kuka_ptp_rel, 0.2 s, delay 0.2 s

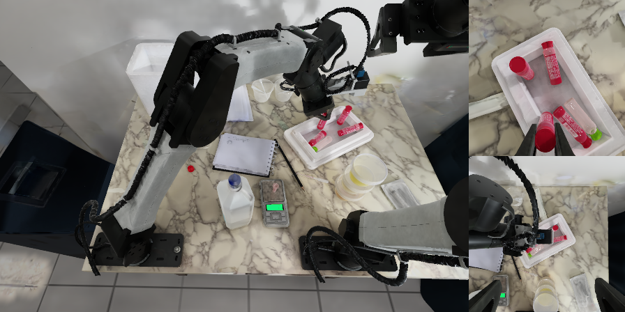R joints -12 78 99 -84 -6 -11, 282 -269 312, 47 1 -88, 2 -100 0, 94. L joints -47 136 118 -47 23 39, 337 -224 87, -1 -56 -83, -100 2 -1, 18. Camera -83 6 560, 52 2 -86, 2 -100 -1

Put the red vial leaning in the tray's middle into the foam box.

L: PTP_REL {A1 3.78, A2 -5.01, A3 -2.18, A4 -3.84, A5 0.93, A6 4.76}
L: GRIP(4.4)
